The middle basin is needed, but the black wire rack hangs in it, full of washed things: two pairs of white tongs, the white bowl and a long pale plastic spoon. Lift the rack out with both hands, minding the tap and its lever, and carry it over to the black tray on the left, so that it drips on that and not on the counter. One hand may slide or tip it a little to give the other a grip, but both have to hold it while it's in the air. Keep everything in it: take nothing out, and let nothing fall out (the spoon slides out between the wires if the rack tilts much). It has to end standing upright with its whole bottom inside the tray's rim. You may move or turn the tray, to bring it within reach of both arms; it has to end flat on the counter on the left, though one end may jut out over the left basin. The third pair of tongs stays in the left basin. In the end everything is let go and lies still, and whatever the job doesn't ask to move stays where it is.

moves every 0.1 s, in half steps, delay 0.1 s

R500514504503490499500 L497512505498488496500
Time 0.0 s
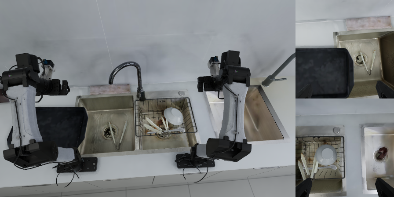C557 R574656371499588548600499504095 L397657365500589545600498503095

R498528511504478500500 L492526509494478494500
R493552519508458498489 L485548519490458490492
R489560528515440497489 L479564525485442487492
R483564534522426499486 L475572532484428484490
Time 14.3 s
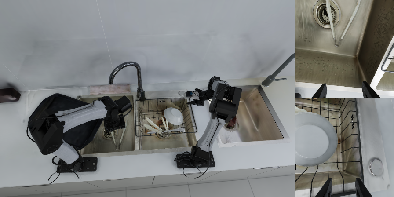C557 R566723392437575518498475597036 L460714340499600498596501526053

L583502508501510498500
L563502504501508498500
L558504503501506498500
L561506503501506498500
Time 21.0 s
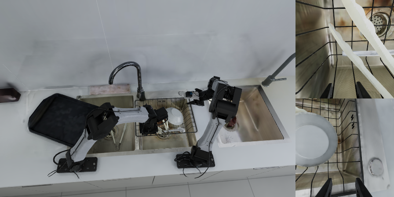C557 R566723392437575518498475597036 L503737342500600499600500508036

L495506488
L496506479
L497504466
L496504454
L494504458
L493504459
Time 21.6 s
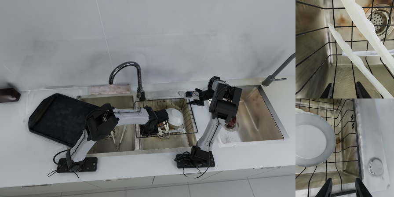C557 R566723392437575518498475597036 L504737340500600500600500510036

L491504463
L490504464
L489504464
L488504468
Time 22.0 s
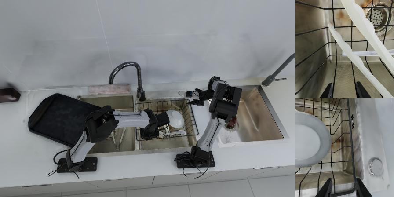C557 R566723392437575518498475597036 L505737336501600501599499510036

L488504468496504502490
L487504467496504502490
L487504467496504502490
L486504471495504504490
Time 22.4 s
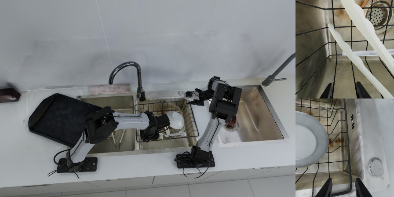C557 R566723392437575518498475597036 L505737334501600501599499511036

L488502477495504504490
L488502481495504504490
L488502481495504504490
L488502481495504504490
L488502481495506504490
L488502481495506504490
L487502483495504504490
L487502483495504504490
L486502485497504505490
L486502485497504505490
L486502485497506505490
L486502485495506504490
R498504508500496500500 L493502492499502502490
R494506518500492500500 L500500500500500500490
R487516523500490500500
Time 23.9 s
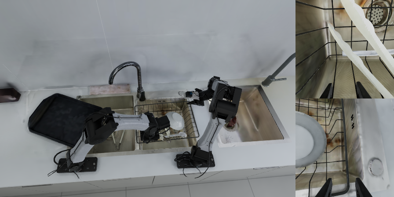C557 R566723392437575518498475597036 L505737333501600501599499511036

R483524522498488499500
R484520512497492501500
R489522507
R492520502
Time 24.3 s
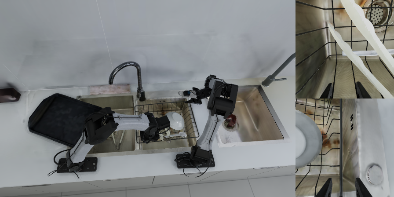C557 R563727395436575514493476597036 L505737333501600501599499511036

R493522505
R492524502
R490526497
R491528495
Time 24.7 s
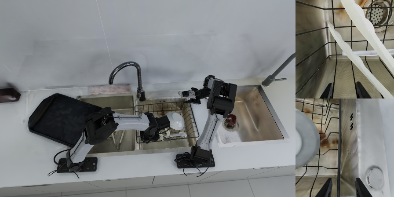C557 R562729397436575515492474596036 L505737333501600501599499511036

R490526497
R492524498
R492520498
R495516497
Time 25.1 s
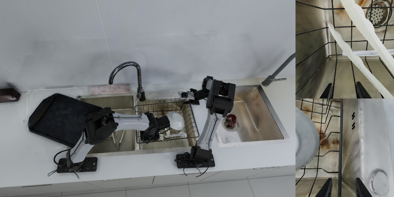C557 R561731397436575514491474596036 L505737333501600501599499511036

R498514496
R499510495
R497510494
R498510492
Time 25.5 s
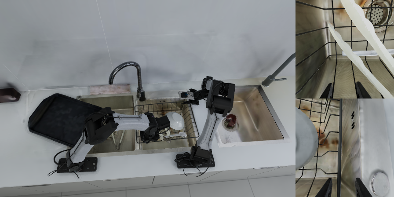C557 R561732397436575515491474596036 L505737333501600501599499511036

R498510492
R498510492
R497508494
R497508494
R499508495
R499508495
R499508495
R499506495
R499506495
R499506495
R499506495
R498506496
R499506497
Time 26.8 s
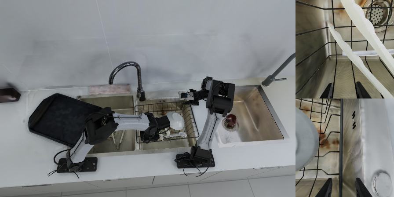C557 R561733396436575514492475596036 L505737333501600501599499511036

hold
hold
hold
hold
R498500499500500500465
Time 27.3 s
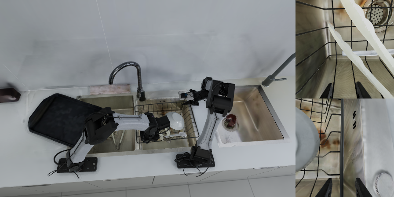C557 R561733396436575514492475597036 L505737333501600501599499511036

R498500499500500500465
R500500500500500500486
R501498503500500500494
R501498503500500500494
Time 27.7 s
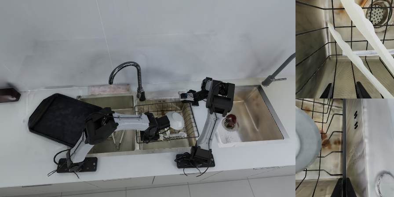C557 R560733396436575513492476597007 L505737333501600501599499511036

R501498503500502500494
R505490496 L497492501500504500490
R509480489 L496482500500506500490
R509456480 L496458491500506500490
R507432472 L496434479500506500490
R503396467 L496398475
R500362472 L495366476
R498346480 L494352483
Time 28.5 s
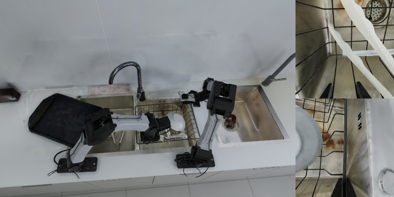C557 R562729392436576512492477597007 L505732330500600500600500510036

R495346485 L492354486
R493368492 L491378492
R492390493 L491400492
R492418493 L491428495
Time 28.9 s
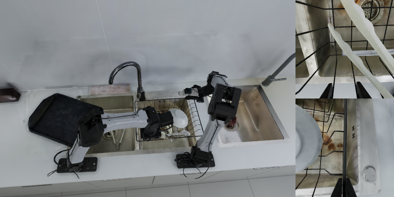C557 R562713391437576513492477597007 L505715329500600500600500509036

R494436494 L491446495
R494446494 L491456495
R493446496 L493460496
R493446496506500501494 L492460498
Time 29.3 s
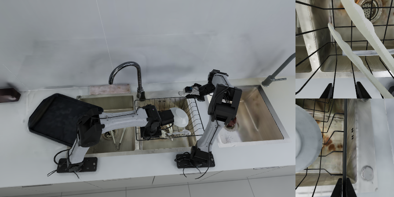C557 R562711390436576512492478597007 L505712328500600500600500510036

R495446497506500501494 L494462499
R496448500508500502494 L495466501
R496448500508500502494 L495466501
R497448501509500501494 L496468502505502496490
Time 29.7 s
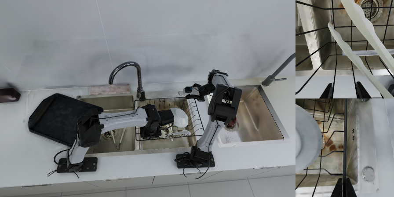C557 R562710390436576511492479597007 L505712328499600499600501510036

R496448502509500501494 L496468502505502496490
R496448502509500501494 L496468502505502496490
R496448502509500501494 L496468502505502496490
R496448502509500501494 L496468502505502496490
R498448503509502501494 L498470503505502496490
R500456504509500501494 L500476504
R501472505508500502494 L502486504
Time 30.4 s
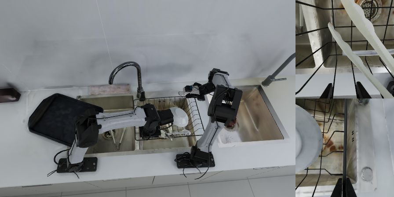C557 R561706389436576512492478597007 L504709327500600500600500509036

R500488507506500501494 L505496503
R500490507506500501494 L505498503
R500490507506500501494 L505498503
R500490507506500501494 L505498503
R500490507506500501494 L505498503
R500490507506500501494 L505498503
R500490507506500501494 L505498503
R500492507506500501494 L505498503
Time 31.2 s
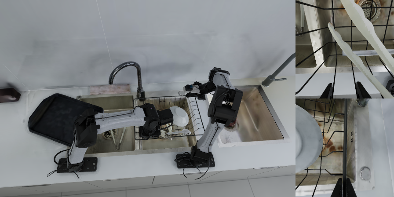C557 R561705389436576512492478597007 L504708327500600501600500509036

R500492507506500501494 L505500503
R500492507 L505500503
R500494507 L505500503
R500494507 L505500503
R499494506 L505500503
R487494502 L490500501
R475494499505502499494 L475500499501504498490
R454496492505504499494 L446500497499506497490
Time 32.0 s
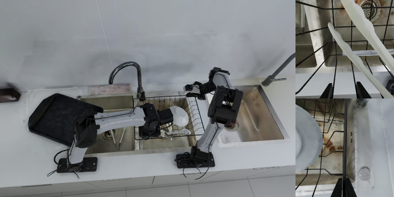C557 R561704389437576513492477597007 L503707328500600501600500508036

R436502486505508499494 L423500493499508497490
R449506492505506499494 L440502496499508497490
R450508494505508499494 L441506498499508497490
R450510499506508497494 L439510502501510498490
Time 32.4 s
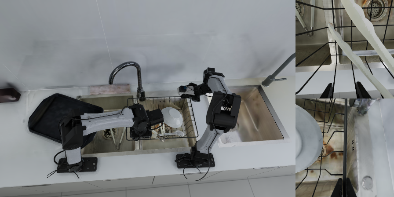C557 R552702385437576515496477597007 L492705326500600501600499505036

R438514492506510497494 L424512500499510497490
R433510492506512497494 L418508499500512496490
R436510491507514495494 L417510501500514496490
R437510494509514496494 L417512503502514497490
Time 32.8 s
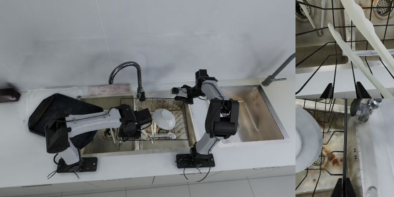C557 R541702381438576518500478597007 L479705325501600501600499500036

R437512494509516496494 L418512506502514497490
R438512495509516496494 L420512507502514497490
R438512495511518497494 L420512507502516497490
R462512506511514497494 L449510508504512498490
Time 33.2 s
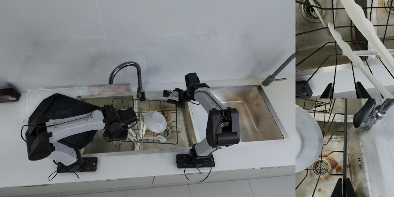C557 R530702376440577522507478597007 L464705324501600501600499493036

R462512506512514495494 L448510510504512498490
R455510506512516495494 L443512511504512498490
R444510500514518496494 L426514513505514496490
R459508507514516496494 L448510510505512496490
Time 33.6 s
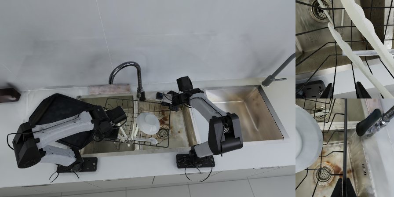C557 R521702372441577525512478597007 L453706324501600501599499488036

R460508509514516496494 L449508512504512498490
R453508510514516496494 L444510514504512498490
R442508508515520497494 L427510515504514498490
R457508510514518496494 L449510512504512498490
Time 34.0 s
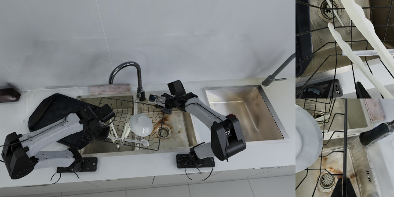C557 R512702369442577528517478596007 L441706325501600501598499483036

R459508516515518497494 L448510514504512498490
R453506517516518496494 L443510518504512498490
R438506515516520496494 L427512518504512498490
R452508519515516497494 L447510516504510498490
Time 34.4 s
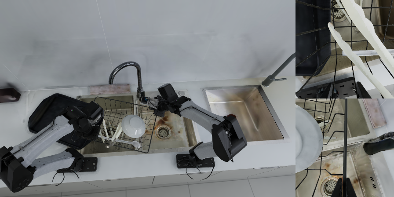C557 R503701366444576532523477595007 L430705326501600502597499477036

R451508529514514496494 L445512519503508499490
R447506536514514496494 L440512528503508499490
R433504540515516497494 L424512532502508501490
R449506537515516497494 L441512526502508501490
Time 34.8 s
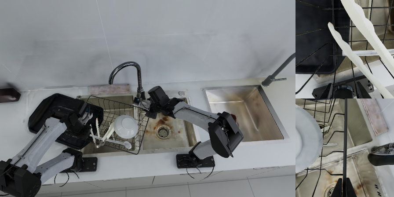C557 R494701365444576535526476594007 L419705327501600503597500474036

R451504541515516497494 L441512531502508501490
R447502548516516496494 L436512539502508501490
R436502555515518497494 L422510547502510501490
R451500553517516498494 L439508546502510501490
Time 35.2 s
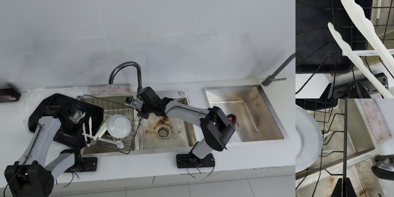C557 R484702365445576535528477593007 L408706329501600502596499472036

R448496558519518499494 L437504549503510502490
R444494562520516498494 L429504551505508503490
R429494568519516499494 L414504557504508505490
R446498561520516498494 L434506547502508504490
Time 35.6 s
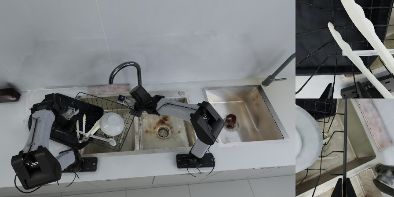C557 R475702369446576537530477592007 L398706334501600502595499469036

R446498559520516498494 L430508545502506504490
R437496561520516498494 L423508541502506504490
R421494565519514499494 L409508542502504504490
R440496560519514499494 L428508537502504504490
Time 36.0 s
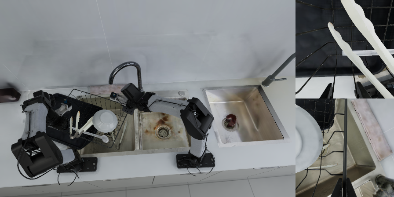C557 R465701372447576538532476592007 L388705340501600502595500468036

R441498558519514499494 L428510533
R435498562518512497494 L423510530500502504490
R417500568519512499494 L409510531
R440502560519512499494 L428512525
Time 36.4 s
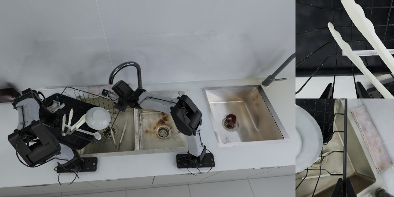C557 R454701377447576538531476592007 L377705343501600503595500468036

R439502550519514499494 L427512518
R433502544517514498494 L420514511
R411500546517514498494 L400512514498502503490
R435504541516514500494 L421514510497504505490
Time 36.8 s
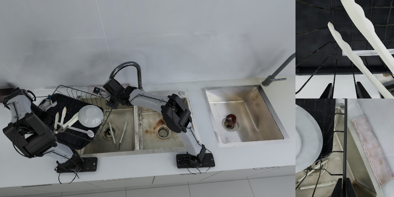C557 R443700379447575538531475592007 L367705346501600503595500469036

R439508539516514500494 L424518507497504505490
R435510537516514500494 L420520503
R434508538516514500494 L420520507498504503490
R441530535518514501494 L425536505497504505490
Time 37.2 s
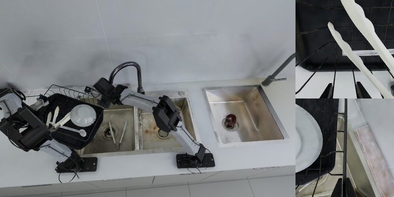C557 R432701380447575538530475592007 L356705346501600504595501470036

R453550533516514500494 L438552504496504502490
R467566534516514500494 L452564503496504502490
R475574536516514500494 L461566503
R487564539518512501494 L473556503
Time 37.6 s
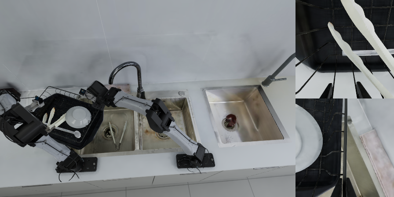C557 R425706380447576538531476592007 L348710347500600502595501468036

R493558540519512499494 L481552501
R497548537519512499494 L484544500
R498538536517512498494 L487538499
R499534538518512497531 L487532499499500502520
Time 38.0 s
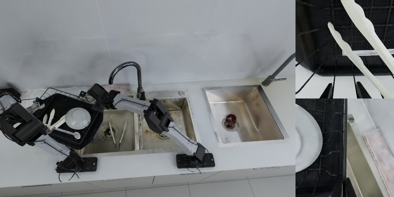C557 R424710380446575538532476592007 L347713347499600502595502468036

R500532537518510497531 L489532498497500501520
R500530537517510498522 L492532498498500499518
R497532533515510497500 L495532497
R499534530514508496500 L495532497498494496500
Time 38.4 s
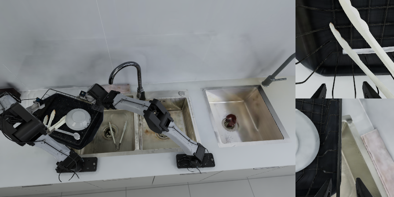C557 R424710381446574541533474591037 L346713347497600503594504465055

R500536528514508496500 L496532495498492496500
R504522525513508498500 L498518496498492496500
R509508521511508497500 L498506496498492496500
R515482513511508497500 L499482495498492496500
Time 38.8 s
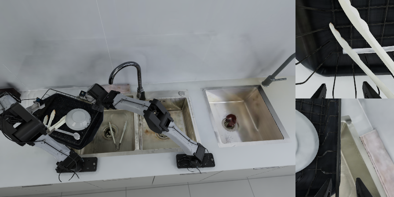C557 R424710381446574541533474591037 L346713347497600503593504464055

R525454505509506496500 L499460495498490496500
R530426492506504497500 L504442493497490494500
R531410483503502499500 L513434489496490491500
R525424477501498498500 L521446484495490485500
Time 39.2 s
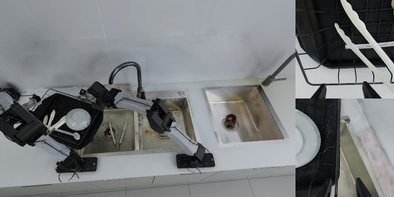C557 R427703379447575540533474591037 L345704348496600503593505464055

R517448475498496496500 L527464481492490482500
R507478483 L524490482494490483500
R502500492 L519508488495490485500
R499510502 L511520493497490489500
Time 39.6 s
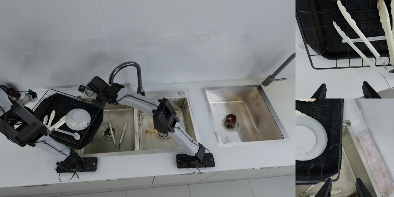C557 R430693375447576536530477593037 L347695346499600501593501464055

R496506507507504500500 L504520498498490492500
R491502511508504502500 L502520501500490493500
R491502511508504502500 L499520502501490494500
R491502511508504502500 L499520502501490494500
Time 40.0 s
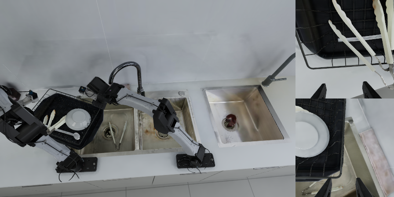C557 R431693374448578535529478593037 L348695345501600500593499464055

R490502513508504502500 L498520503501490494500
R490500513510504503500 L498520503501490494500
R490500513510504503500 L498520503501490494500
R492500514510504503500 L498520503501490494500
R492500514510504503500 L498520503501490494500
R492500514510504503500 L498520503500492496500
R492500514511506502500 L497520501500492496500
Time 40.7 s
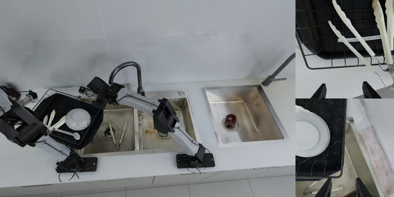C557 R431694374448578534529479593037 L348695345501600500594499465055

R491500516511506502500 L499518502499496495500
R492500514510504503500 L500518500498496496500
R492500514510504503500 L500518500
R492500514508504502500 L500518500
